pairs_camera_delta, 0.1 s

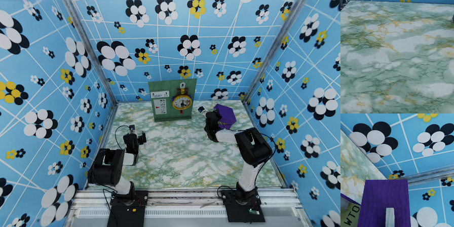R 317 -12 956, 45 -57 68, 37 -58 -73, 14. L -238 139 952, -15 -45 88, 99 -12 11, 93. Camera 893, -2 -64 -77

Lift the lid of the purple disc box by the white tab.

R: position x=+21 y=-14 z=-23 rotation rx=+0.3 ry=-11.4 rz=+9.0 grip=-1 | L: position x=+0 y=+0 z=+0
